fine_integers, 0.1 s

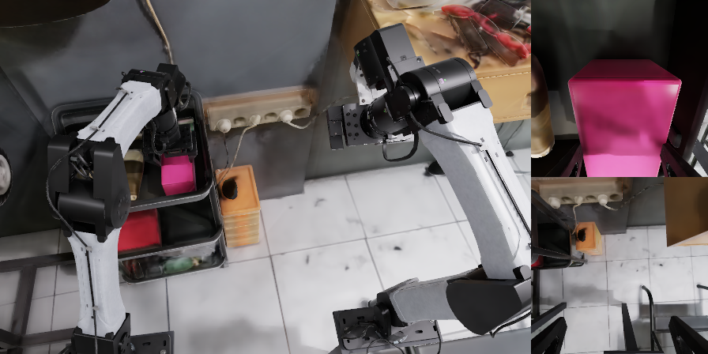R 279 -210 310, 46 1 -89, 3 -100 1, 95. L 411 150 82, 1 -1 -100, 4 -100 1, 70. Camera -121 18 848, 52 -8 -85, -12 -99 2
27868,-20992,30959,30509,450,7421,9459,41084,15037,8210,31299,654,196,7011

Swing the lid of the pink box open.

27867,-20994,30962,30508,449,7423,9460,41197,14622,8312,30567,478,202,6872
